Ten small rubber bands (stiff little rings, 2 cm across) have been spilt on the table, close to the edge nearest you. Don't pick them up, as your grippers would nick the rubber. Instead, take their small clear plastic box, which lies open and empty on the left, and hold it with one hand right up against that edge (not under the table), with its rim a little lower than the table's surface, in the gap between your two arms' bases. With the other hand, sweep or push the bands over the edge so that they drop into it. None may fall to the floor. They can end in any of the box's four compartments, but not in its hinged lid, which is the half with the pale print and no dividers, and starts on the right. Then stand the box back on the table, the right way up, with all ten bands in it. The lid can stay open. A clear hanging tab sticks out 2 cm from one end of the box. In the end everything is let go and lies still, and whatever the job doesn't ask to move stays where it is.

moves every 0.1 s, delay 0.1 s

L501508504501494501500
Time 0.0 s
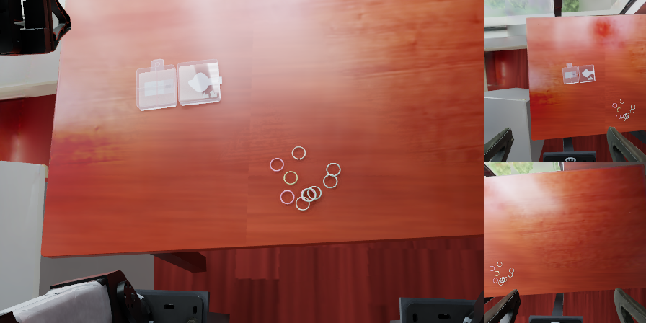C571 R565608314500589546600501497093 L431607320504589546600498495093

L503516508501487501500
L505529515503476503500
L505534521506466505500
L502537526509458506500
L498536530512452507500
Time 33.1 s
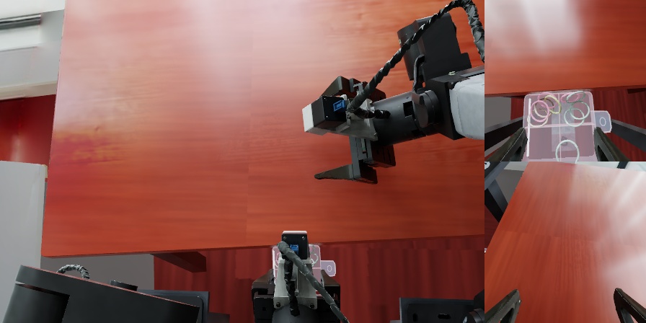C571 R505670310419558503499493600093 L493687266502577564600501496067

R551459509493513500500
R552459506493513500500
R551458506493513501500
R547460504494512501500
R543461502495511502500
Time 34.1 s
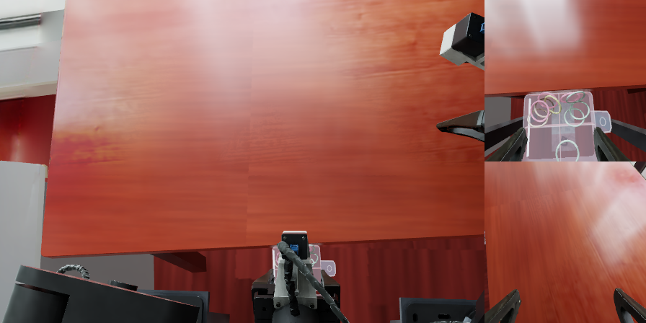C571 R542654315431570521530501595093 L493687266502577564600501496067

R495481502502501507500
R495480504503501507500
R495480504503501507500
R495482504503501507500
R494485503503501507500
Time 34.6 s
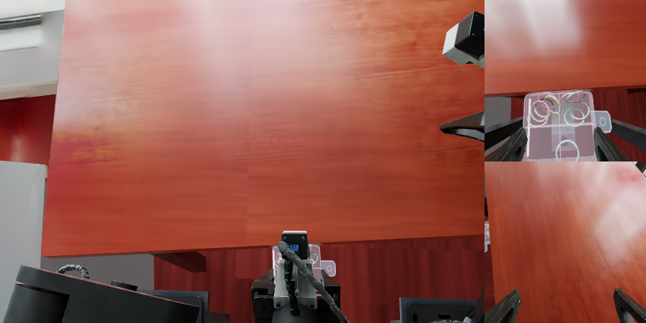C571 R541652315431569521530501595093 L493687266502577564600501496067

R495490502502501506500
R497494502501501504500
R498497502
R499499502
hold
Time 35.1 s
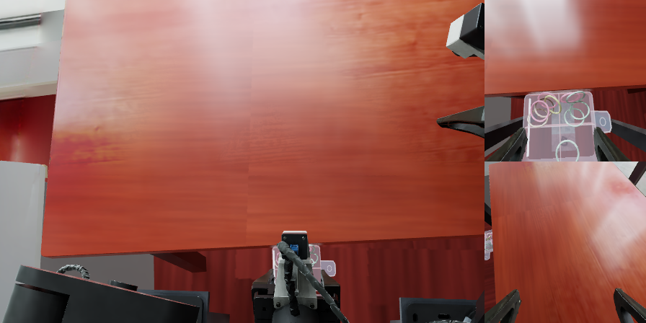C571 R540649316427565522530501595093 L493687266502577564600501496067

hold
hold
hold
hold
hold
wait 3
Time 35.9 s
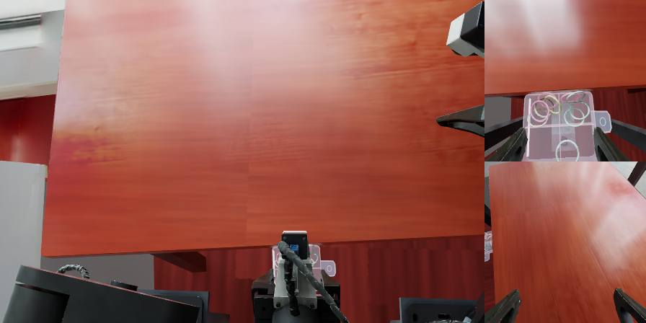C571 R540649316427565523531501595093 L493687266502577564600501496067

hold
hold
L500495497
L500490493
L501477494
L502466496
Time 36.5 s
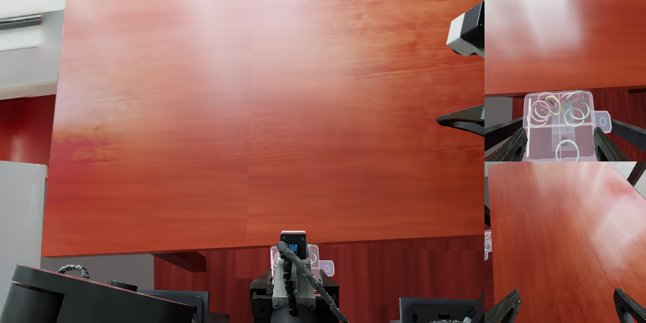C571 R540649316427565523531501595093 L493685265502577564600502496067

L499467509
L495473522
L490483538501500504500
L489488548501502506500
L491494552501504506500
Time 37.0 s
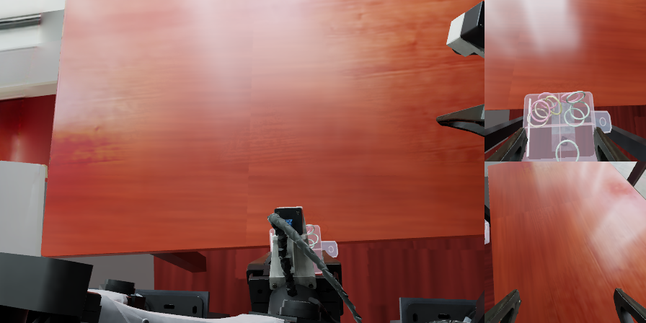C571 R540649316427565523531501595093 L492673275500577564600499501067

L496496552501506504500
L501498553501507503500
L504499553501508502500
L507501549501509501500
L509503543500509499500
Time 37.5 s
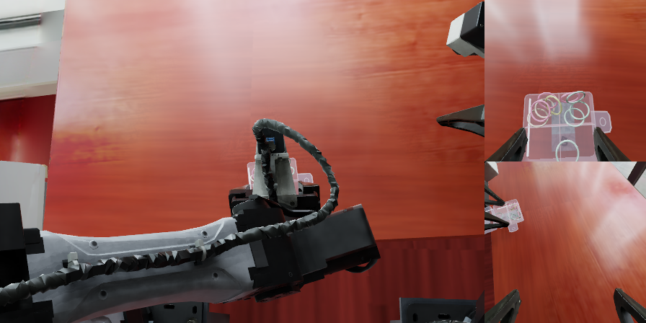C571 R540649316428565523531501595093 L487672297493576564600507503067

L512507532499509498500
L513510525499508498500
L499511513499507498500
L484509506499506497500
L516506503499505496500
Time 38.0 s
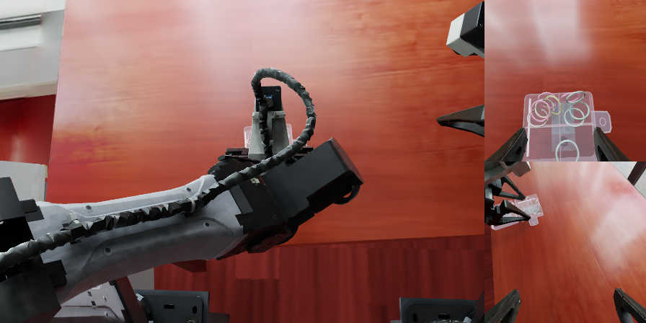C571 R540649316428565523531501595093 L482675306493577563599510499067

L560499506501505494500
L538498505501505494500
L486499502501501494500
L489500501501498495500
L537499503501500496500
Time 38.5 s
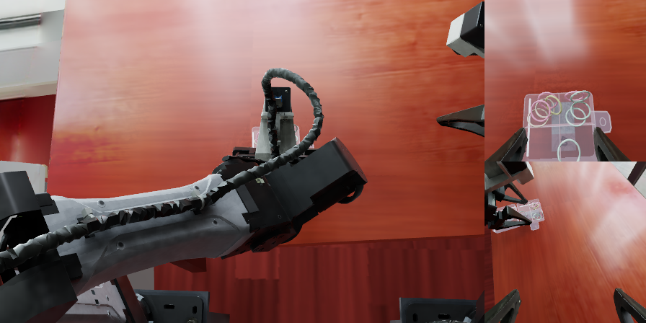C571 R540649316428565523531501595093 L481675307493577563600510499067

L548501505501504493500
L515503503502501491500
L486507502501498492500
L492509502501499493500
L511509504501502492500
